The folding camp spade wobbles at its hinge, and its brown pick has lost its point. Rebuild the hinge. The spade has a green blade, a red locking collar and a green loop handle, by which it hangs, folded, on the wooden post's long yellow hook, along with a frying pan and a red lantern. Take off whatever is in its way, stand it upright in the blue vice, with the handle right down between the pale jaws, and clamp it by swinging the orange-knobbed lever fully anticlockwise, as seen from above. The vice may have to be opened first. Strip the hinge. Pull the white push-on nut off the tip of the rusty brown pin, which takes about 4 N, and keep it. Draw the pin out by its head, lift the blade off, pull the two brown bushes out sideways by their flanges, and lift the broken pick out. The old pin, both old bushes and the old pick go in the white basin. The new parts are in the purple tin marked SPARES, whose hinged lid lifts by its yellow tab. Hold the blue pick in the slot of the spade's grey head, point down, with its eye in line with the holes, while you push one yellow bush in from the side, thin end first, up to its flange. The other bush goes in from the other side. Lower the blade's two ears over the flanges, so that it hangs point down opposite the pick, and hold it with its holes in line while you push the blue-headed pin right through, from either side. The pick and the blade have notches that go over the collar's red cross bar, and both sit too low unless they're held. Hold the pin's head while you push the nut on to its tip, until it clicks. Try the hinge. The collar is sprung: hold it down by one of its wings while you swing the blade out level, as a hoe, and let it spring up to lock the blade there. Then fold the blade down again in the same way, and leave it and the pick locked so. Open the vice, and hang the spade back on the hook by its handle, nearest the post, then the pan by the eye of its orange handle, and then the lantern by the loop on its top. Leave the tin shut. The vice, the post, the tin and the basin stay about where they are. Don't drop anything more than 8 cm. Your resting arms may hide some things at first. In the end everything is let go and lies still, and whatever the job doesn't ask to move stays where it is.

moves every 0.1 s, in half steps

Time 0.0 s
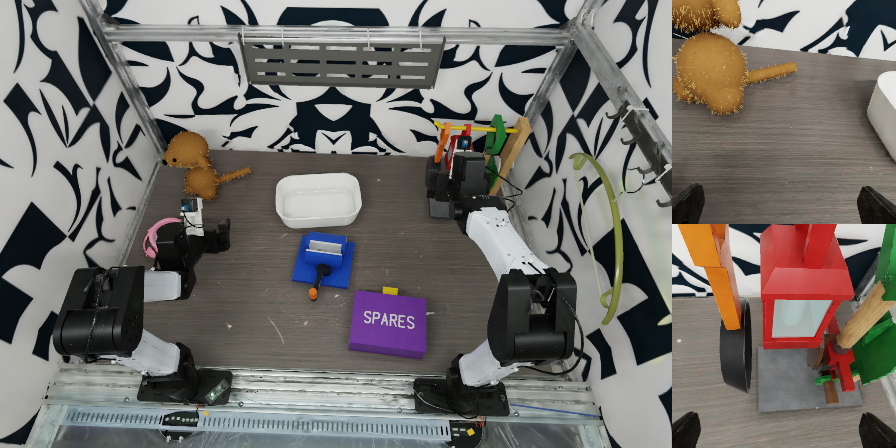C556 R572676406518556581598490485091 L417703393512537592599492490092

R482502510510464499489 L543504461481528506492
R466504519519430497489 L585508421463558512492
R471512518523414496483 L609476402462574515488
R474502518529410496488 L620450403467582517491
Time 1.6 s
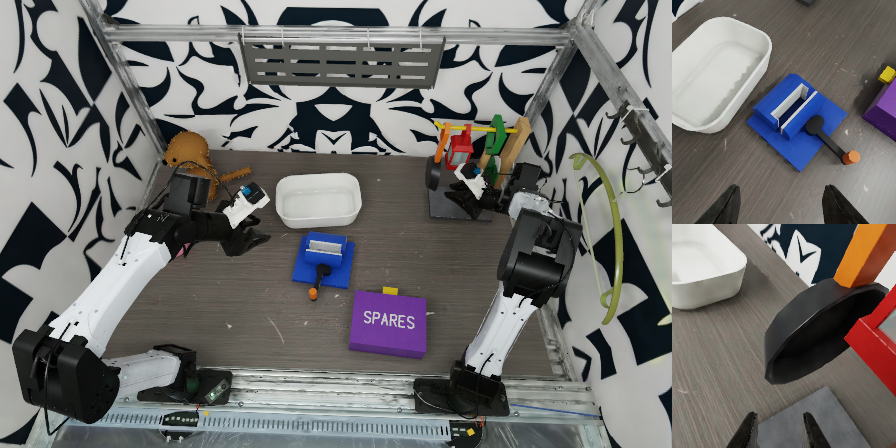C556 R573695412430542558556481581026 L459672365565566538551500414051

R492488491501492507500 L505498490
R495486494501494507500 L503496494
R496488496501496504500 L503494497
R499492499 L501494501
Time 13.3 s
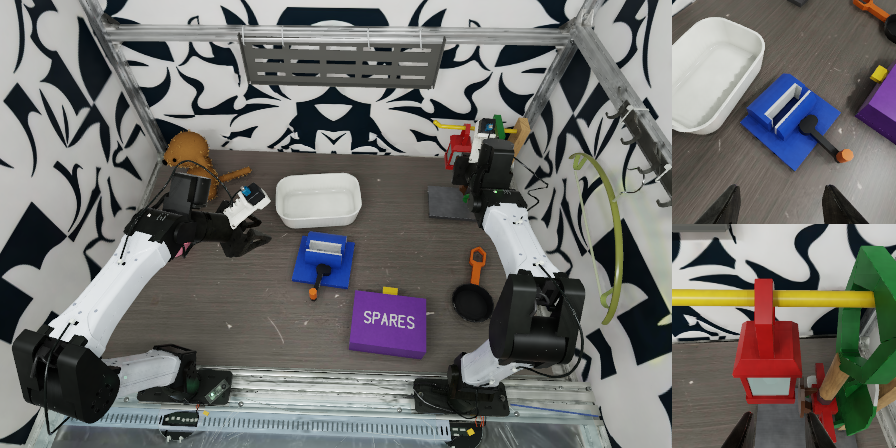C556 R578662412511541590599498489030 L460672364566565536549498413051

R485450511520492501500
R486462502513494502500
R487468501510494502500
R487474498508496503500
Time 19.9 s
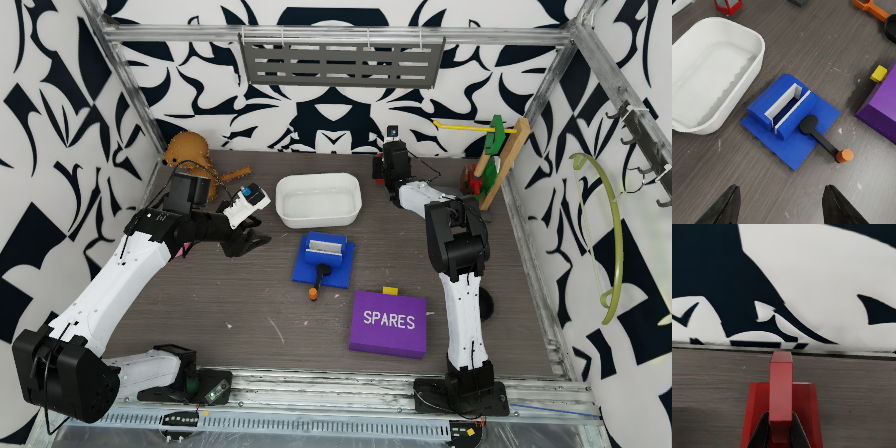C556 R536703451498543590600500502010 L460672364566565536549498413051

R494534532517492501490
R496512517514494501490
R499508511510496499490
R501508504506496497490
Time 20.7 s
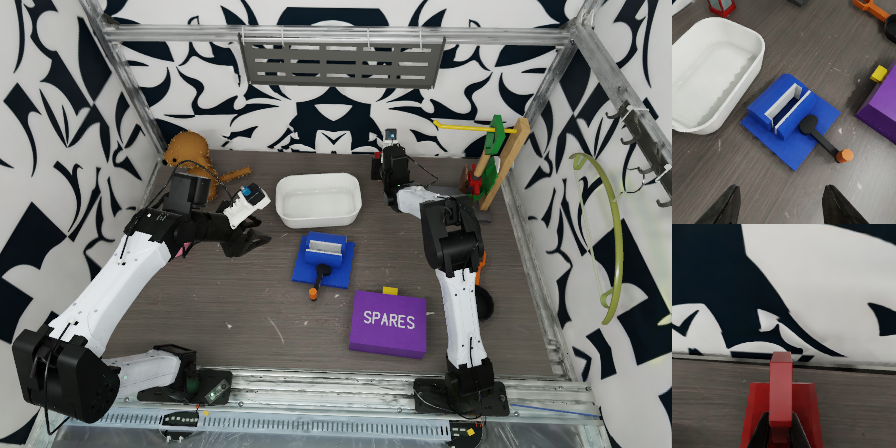C556 R535705454496537593600500504010 L460672364566565536549498413051

R503506500
R501506499
R501506499
R501506499
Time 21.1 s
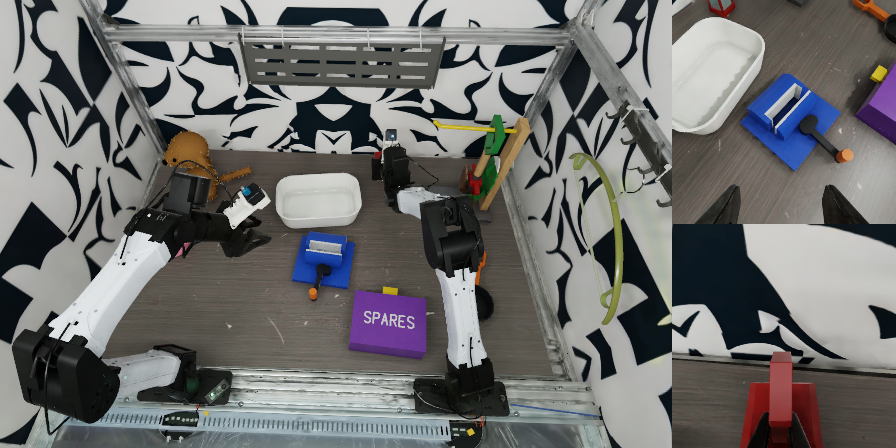C556 R535705454496536593600499505010 L460672364566565536549498413051

R503506497
R501506499
R501506499
R501506499
R501506499
R501504499
R501504499
R500504497497500500524
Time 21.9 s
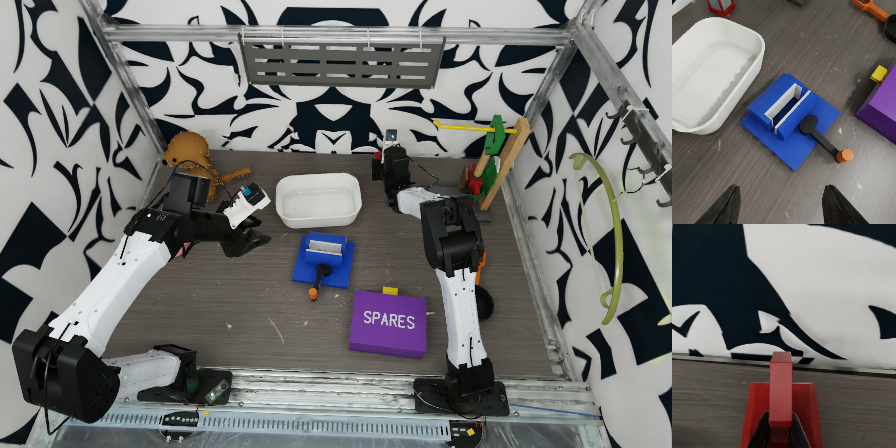C556 R535705454496535593600500505012 L460672364566565536549498413051

R501506499497500500524
R500506497497500500519
R499504499
R499504499
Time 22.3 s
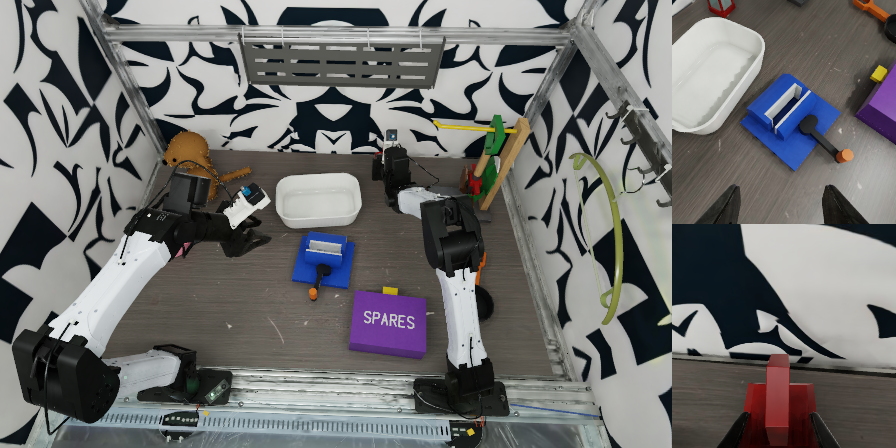C556 R536705454496536593600499505033 L460672364566565536549498413051

R499504499
R498502456490502501500
R499502415482504500500
R499506367457504501500
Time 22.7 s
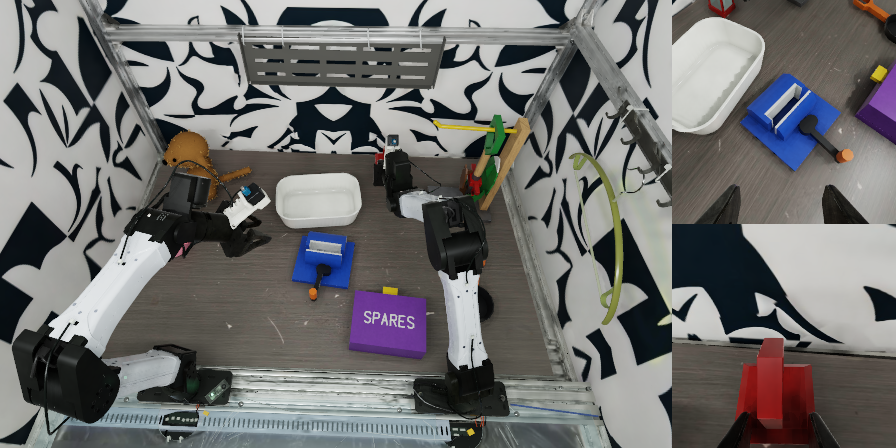C556 R537708447496543590600499504033 L460672364566565536549498413051

R501522340433508501500
R494500338428510503506
R493484334429510505506
R496484328426512505506
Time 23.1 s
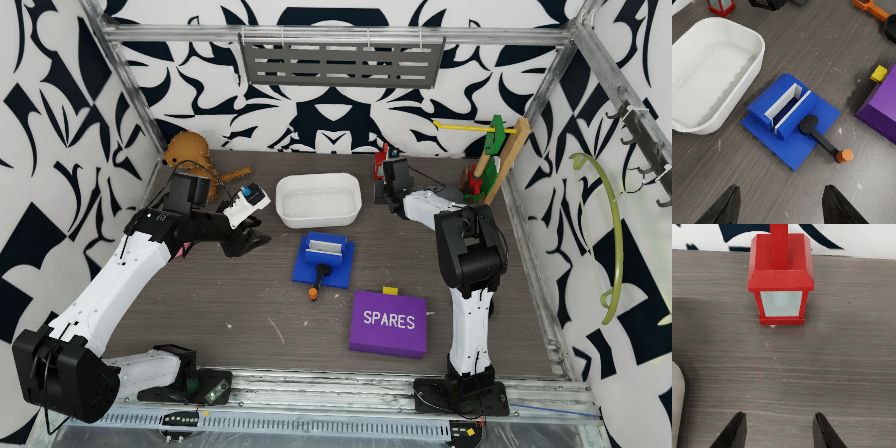C556 R536709424498570571600501502039 L460672364566565536549498413051

R500496320422512503500
R498500319419510506505
R494492323422510506500
R491478328425510506500
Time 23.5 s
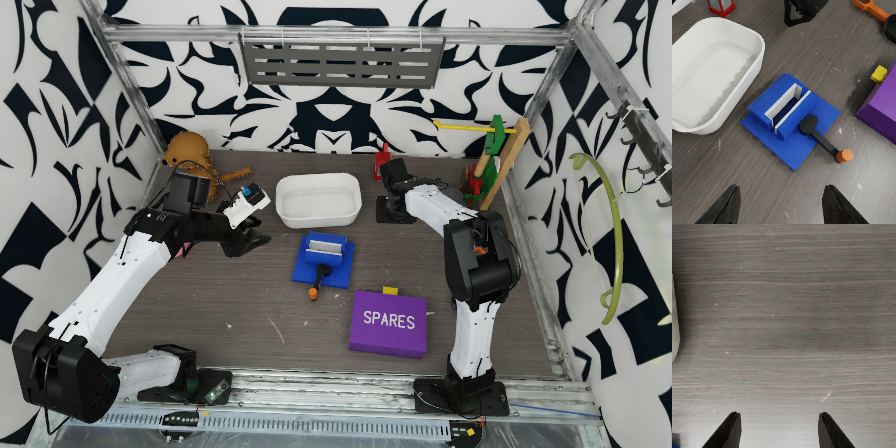C556 R537712400500592538600502496044 L460672364566565536549498413051

R488468331426510507500
R488466331426510507505
R489466329426510507505
R489468327426510507506
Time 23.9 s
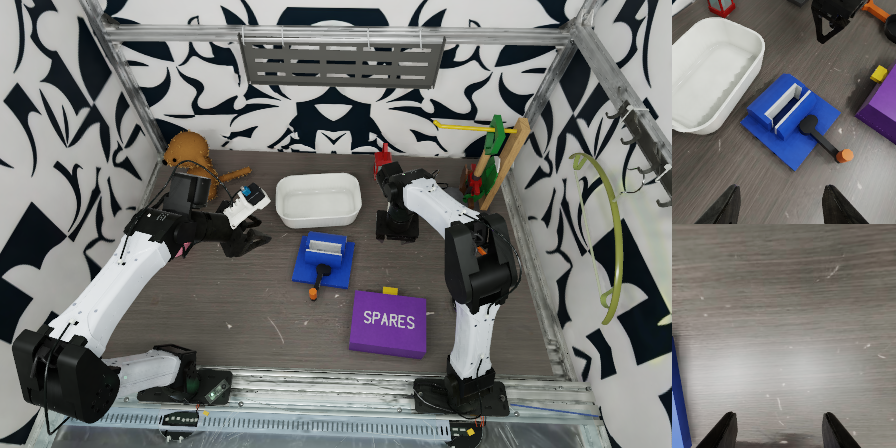C556 R535711379499600504600502491050 L460672364566565536549498413051

R488468328426508507500
R488472344432508505505
R491478355438506502500
R496482394455504500500
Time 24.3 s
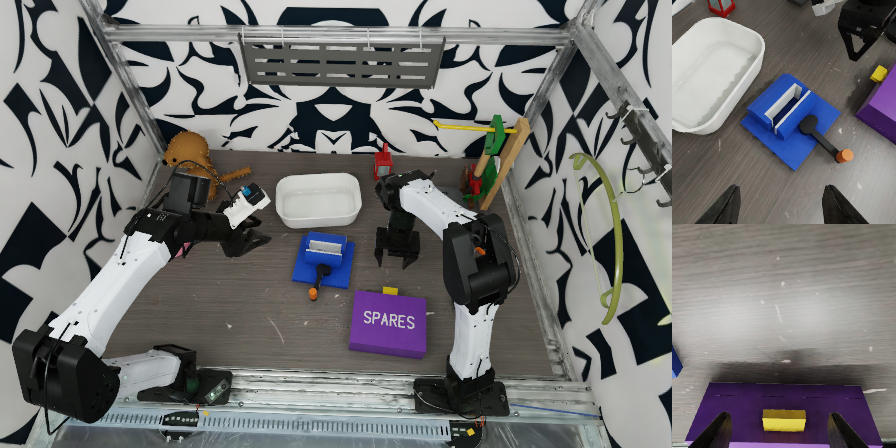C556 R534710360495597475599502488055 L460672364566565536549498413051

R500484425469504498500
R498482453482502500500
R500484465486502499500
R500484467487502498500
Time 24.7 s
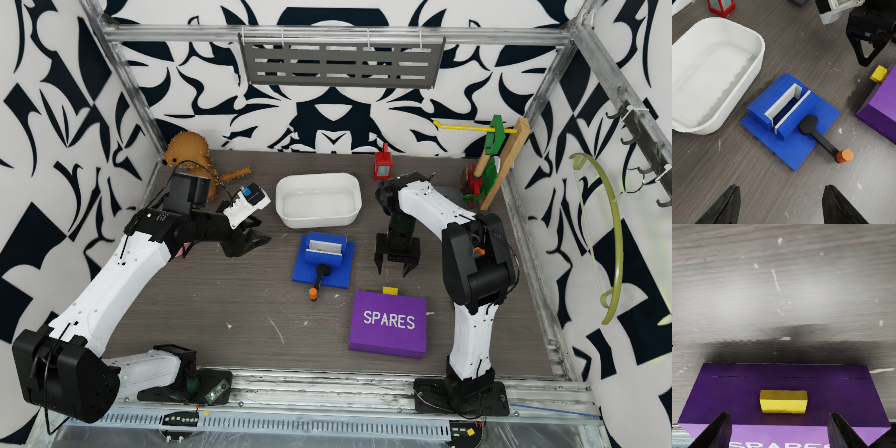C556 R533710357494595470599502487055 L460672364566565536549498413051

R502484469489500497500
R501486475492500497500
R501488480
R501492489
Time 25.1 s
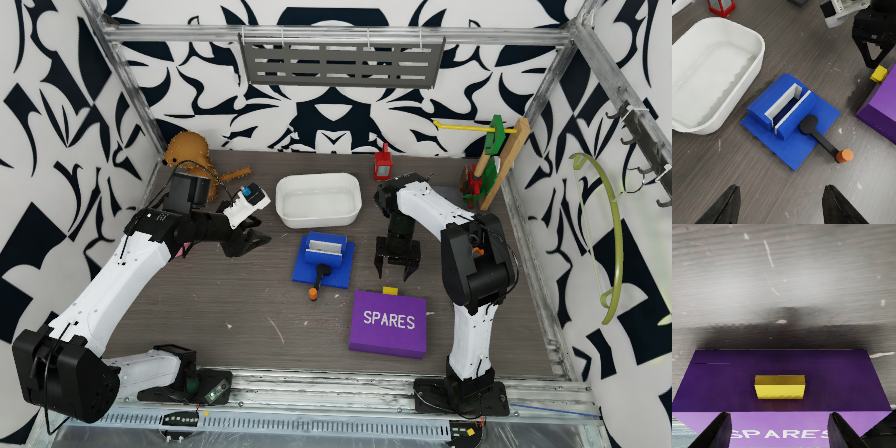C556 R533709353496594465599500487055 L460672364566565536549498413051

R502492496
R500492503
R500494503
R498498504
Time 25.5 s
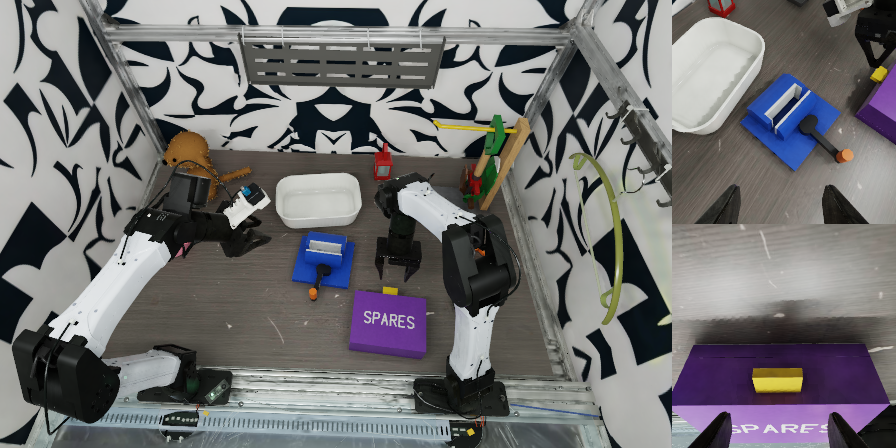C556 R534708352496593464599499487055 L460672364566565536549498413051

hold
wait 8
R494520503504500502500
R490538501507502505500
R491552490
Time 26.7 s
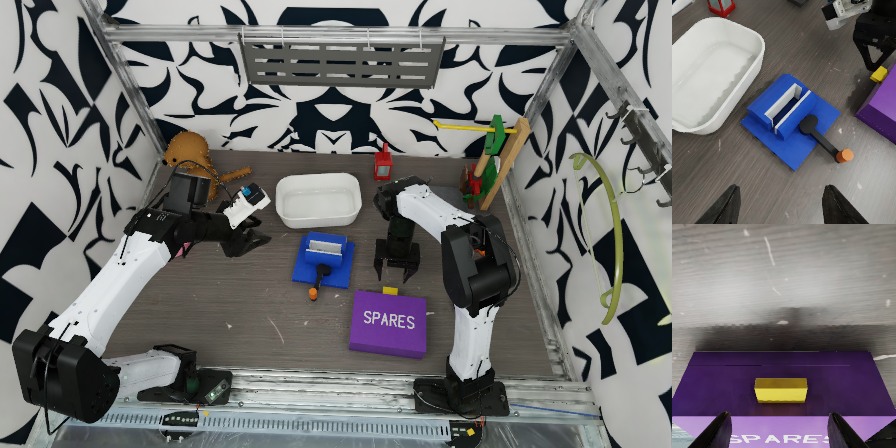C556 R533711352495594466599500487055 L460672364566565536549498413051

R492554483503500503500
R492544485
R494538487503500503500
R496524490501502501500
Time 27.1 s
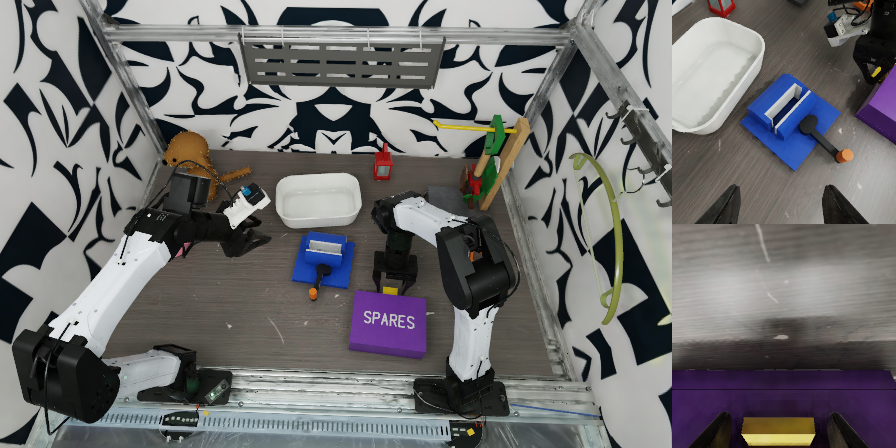C556 R533719348496594465599500488055 L460672364566565536549498413051

R499514493
R499506496
R499504496
R499502496
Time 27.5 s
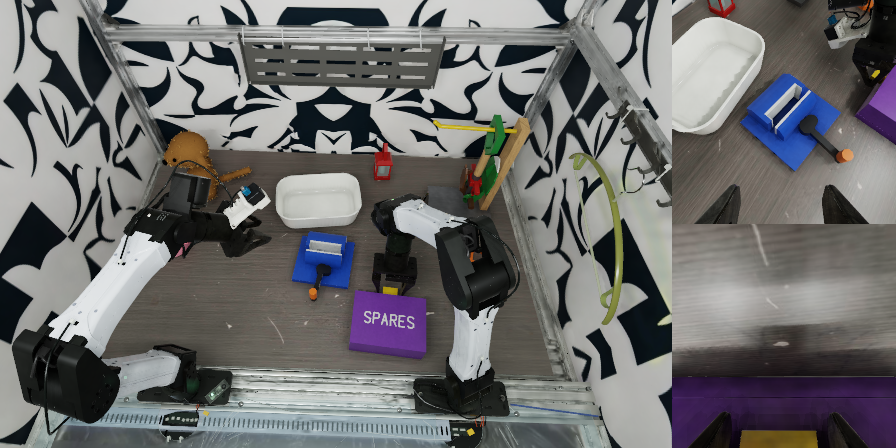C556 R533720348495594466599500487055 L460672364566565536549498413051

R500502494
R500500494
R500500494
R500500494
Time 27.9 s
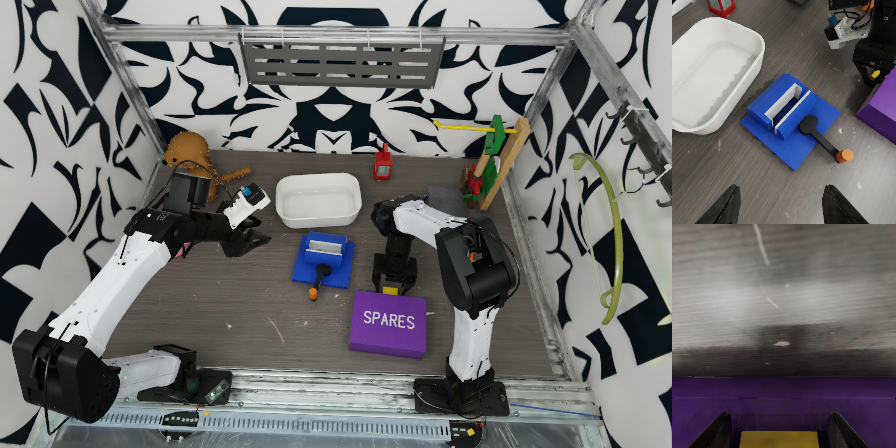C556 R532720348495594466599500487055 L460672364566565536549498413051

hold
hold
hold
hold
hold
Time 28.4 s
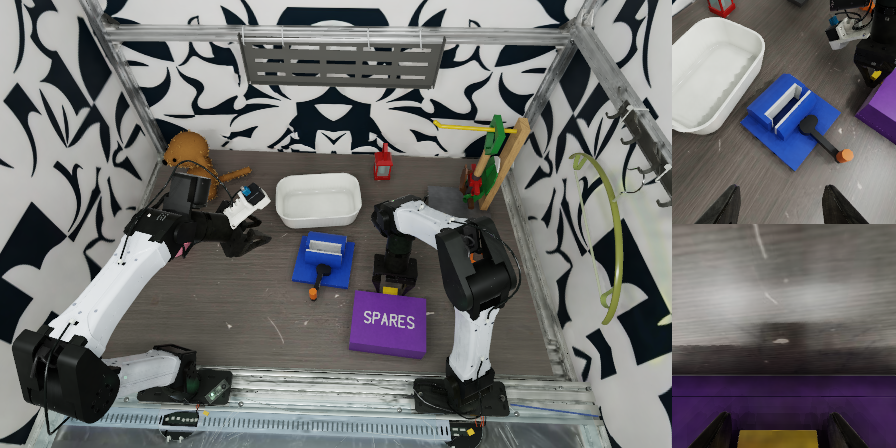C556 R533720348495594466599501487055 L460672364566565536549498413051

R501500501499500499460
R501500501499500499460
R501500501499498499463
R501500501499498499464
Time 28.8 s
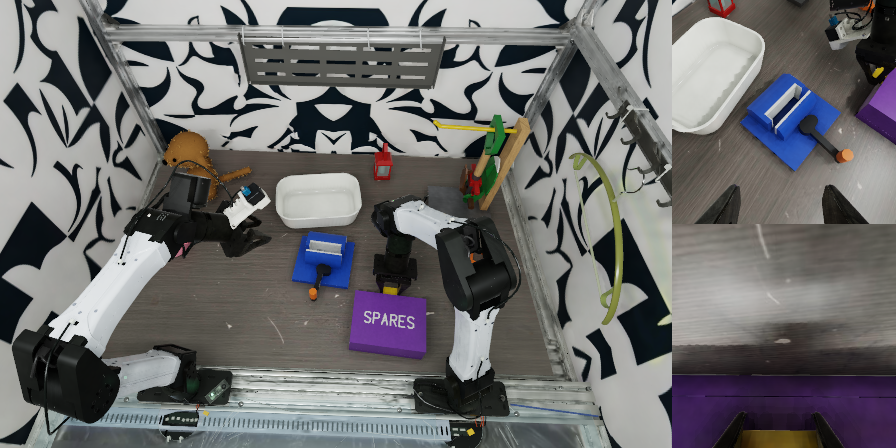C556 R532720348494594466599501486036 L460672364566565536549498413051

R501500501499500499464
hold
R504480504520502493490
R508462509540504488490
R506442503555506486490
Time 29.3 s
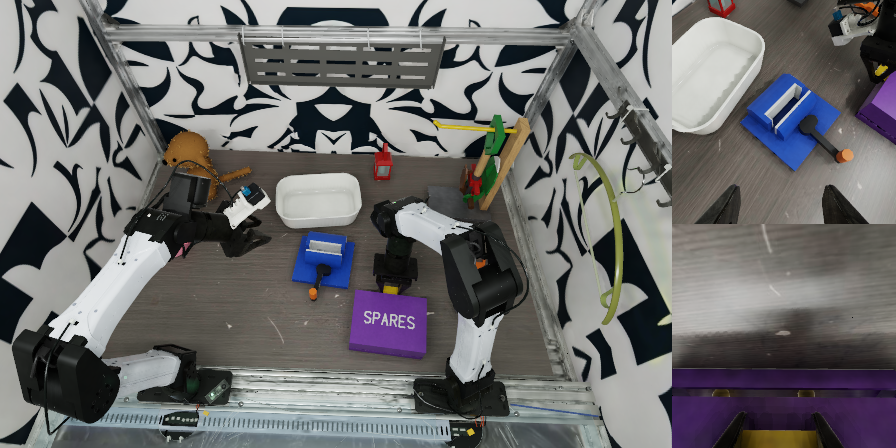C556 R532717347496597475599501487036 L460672364566565536549498413051

R507434499562506485490
R507436493559508485490
R511440488557512486490
R514442482557514486490
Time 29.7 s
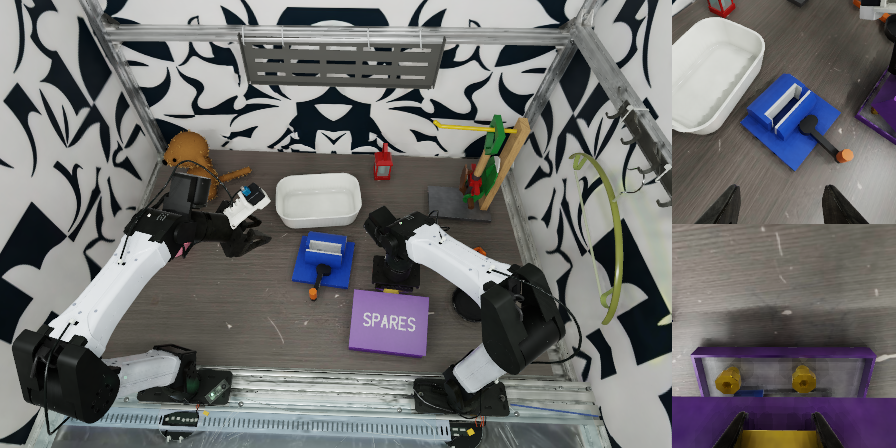C556 R531706345500600506599500488036 L460672364566565536549498413051

R515442478557514486490
R515444475559514485490
R518444473560516486490
R521446470562516488490
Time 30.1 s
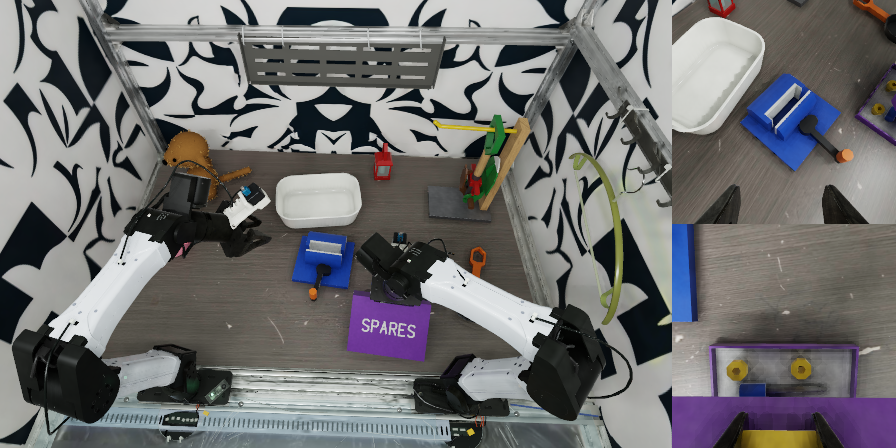C556 R530697338504594535599500486036 L460672364566565536549498413051

R523448469562518488490
R511454461556508490490
R500460455550498490490
R504472475536498492490
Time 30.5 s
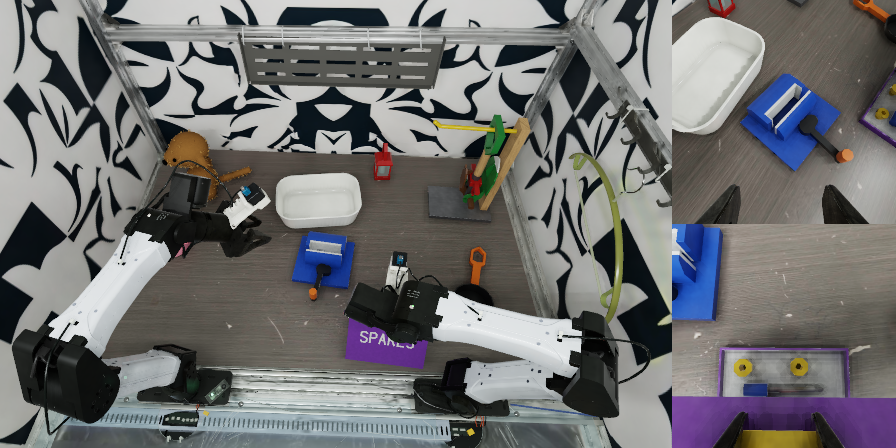C556 R528692329505583556599501489036 L460672364566565536549498413051

R513482496524502494490
R521488514517508495490
R520488517517508495490
R519488518517506495490
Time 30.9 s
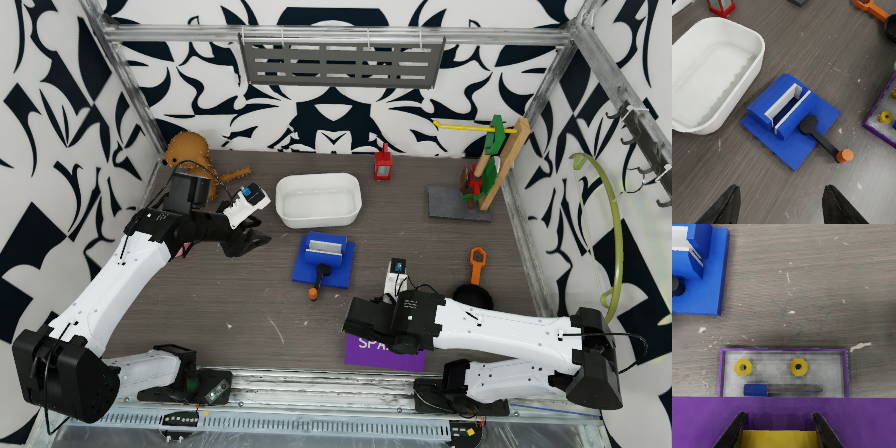C556 R528691327505582558599501490036 L460672364566565536549498413051

R519488518514506495490
R516488518514506495490
R513488518514504495490
R509490516513502496490
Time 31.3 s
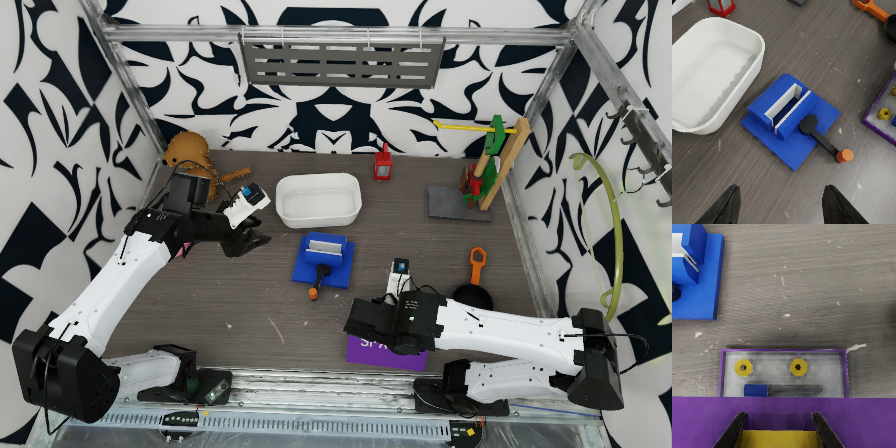C556 R529691328507580559599501488036 L460672364566565536549498413051

R508490515512500495490
R504492513510500496490
R501492510507500496490
R500494508506500497490
